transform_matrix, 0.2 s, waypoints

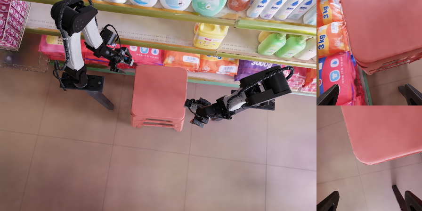R -83 -158 71, -2 44 -90, 96 -25 -14, 94. L 153 232 69, -7 -63 -77, -96 26 -13, 93. Camera -273 24 1147, 20 1 -98, 11 -99 1
right matrix: 0.288 0.957 -0.016 -0.083 0.864 -0.253 0.435 -0.158 0.413 -0.140 -0.900 0.071; gripper: 0.094
left matrix: -0.280 -0.958 -0.066 0.153 -0.731 0.257 -0.632 0.232 0.623 -0.129 -0.772 0.069; gripper: 0.093

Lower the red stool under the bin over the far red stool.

done
